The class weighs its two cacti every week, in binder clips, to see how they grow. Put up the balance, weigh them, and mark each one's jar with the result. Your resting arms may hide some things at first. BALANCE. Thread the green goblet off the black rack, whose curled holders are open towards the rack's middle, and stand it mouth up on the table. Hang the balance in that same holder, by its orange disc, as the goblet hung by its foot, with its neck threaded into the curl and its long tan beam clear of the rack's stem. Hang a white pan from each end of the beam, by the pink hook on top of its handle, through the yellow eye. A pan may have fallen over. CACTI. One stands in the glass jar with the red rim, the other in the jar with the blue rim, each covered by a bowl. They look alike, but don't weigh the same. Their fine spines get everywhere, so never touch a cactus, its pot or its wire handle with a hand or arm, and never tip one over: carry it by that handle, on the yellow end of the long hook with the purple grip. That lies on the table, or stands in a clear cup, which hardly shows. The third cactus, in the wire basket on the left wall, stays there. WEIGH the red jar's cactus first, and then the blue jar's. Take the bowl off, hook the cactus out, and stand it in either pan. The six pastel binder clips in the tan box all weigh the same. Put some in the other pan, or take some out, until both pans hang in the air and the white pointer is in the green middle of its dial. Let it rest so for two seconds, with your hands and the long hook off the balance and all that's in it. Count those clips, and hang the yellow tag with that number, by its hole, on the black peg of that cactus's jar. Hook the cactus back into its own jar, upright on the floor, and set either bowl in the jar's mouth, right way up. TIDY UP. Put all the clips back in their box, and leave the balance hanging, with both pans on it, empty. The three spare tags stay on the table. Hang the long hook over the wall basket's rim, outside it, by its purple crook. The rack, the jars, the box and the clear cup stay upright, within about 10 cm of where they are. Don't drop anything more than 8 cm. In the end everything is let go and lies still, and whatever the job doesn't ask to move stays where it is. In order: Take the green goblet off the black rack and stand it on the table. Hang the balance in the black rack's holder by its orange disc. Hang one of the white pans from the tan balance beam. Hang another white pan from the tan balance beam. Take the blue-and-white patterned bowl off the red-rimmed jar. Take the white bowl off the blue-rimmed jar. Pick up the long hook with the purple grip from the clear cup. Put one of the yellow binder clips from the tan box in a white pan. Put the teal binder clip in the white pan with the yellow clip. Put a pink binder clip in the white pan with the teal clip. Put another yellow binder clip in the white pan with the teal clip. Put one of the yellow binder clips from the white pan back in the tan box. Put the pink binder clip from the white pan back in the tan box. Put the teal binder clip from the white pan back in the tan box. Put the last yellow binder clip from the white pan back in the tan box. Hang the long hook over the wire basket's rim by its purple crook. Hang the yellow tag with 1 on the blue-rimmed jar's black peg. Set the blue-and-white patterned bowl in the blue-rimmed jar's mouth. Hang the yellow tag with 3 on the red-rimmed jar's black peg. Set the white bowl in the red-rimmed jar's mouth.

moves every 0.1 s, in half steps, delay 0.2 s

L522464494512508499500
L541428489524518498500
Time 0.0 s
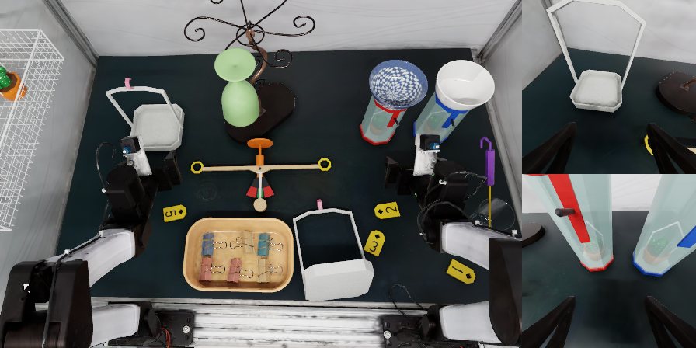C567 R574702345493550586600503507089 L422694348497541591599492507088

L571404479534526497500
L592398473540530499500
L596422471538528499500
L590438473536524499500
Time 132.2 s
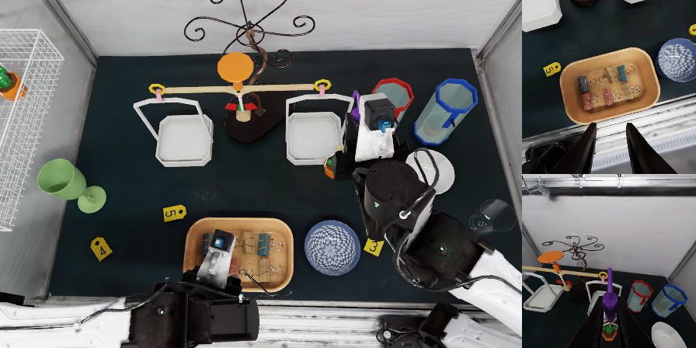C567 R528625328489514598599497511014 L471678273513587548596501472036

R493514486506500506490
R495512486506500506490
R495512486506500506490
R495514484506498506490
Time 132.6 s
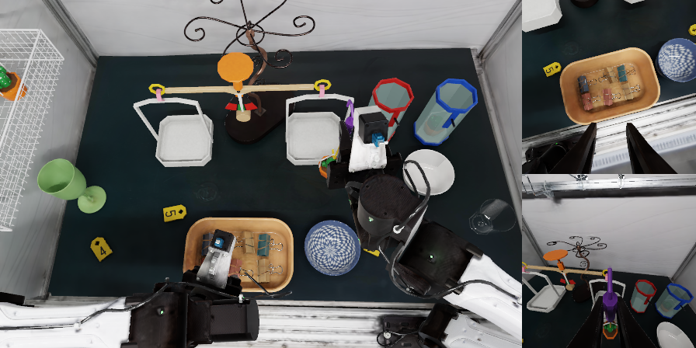C567 R526627326489512599599498512014 L471678273513587548596501472036

R497514486
R499508490
R501504492
R501504492
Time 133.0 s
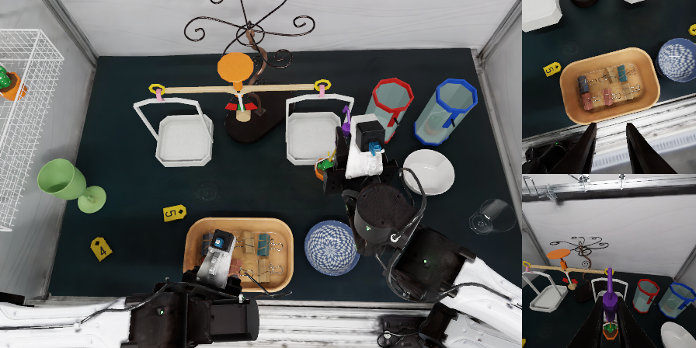C567 R525628325488509599599500512014 L471678273513587548596501472036

R501506492
R501508492
R502506496
R502504498
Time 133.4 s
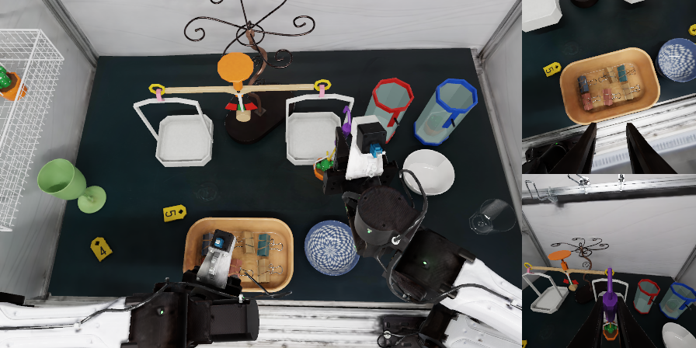C567 R525629324488509599599500512014 L471678273513587548596501472036

hold
hold
hold
hold
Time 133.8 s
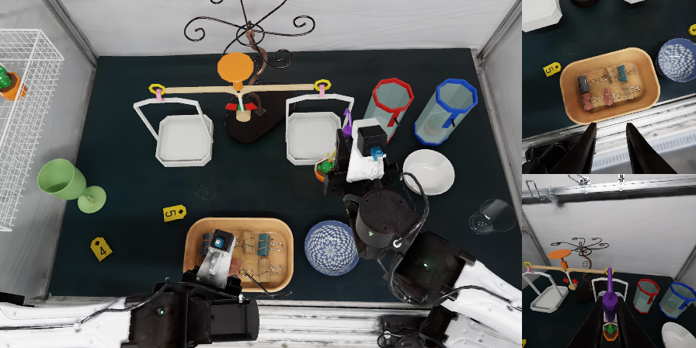C567 R525629324488508599599500512014 L471678273513587548596501472036

hold
R496500524 L506508500502514498500
R492500551 L512514501504530494500
R485500573 L514518503505542492500
R480494584 L520514503505548488500
R476482580502492502490 L527510506505552488500
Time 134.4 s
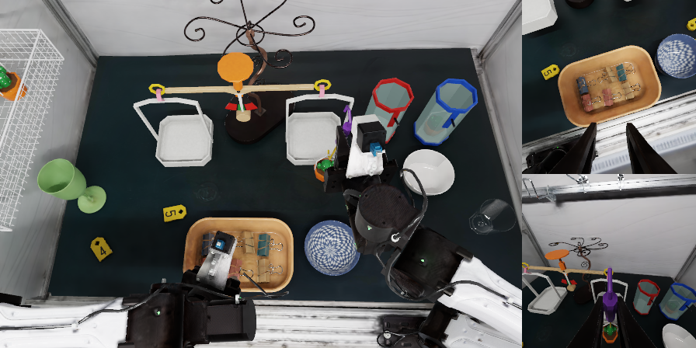C567 R525632331490510599599498510014 L470680273520586547592501460036

R476474578504490506490 L529508506505556488500
R475476574506490506490 L529506506505558488500
R475480570504492506490 L530504504507560485500
R477488562504492504490 L530502504507562485500
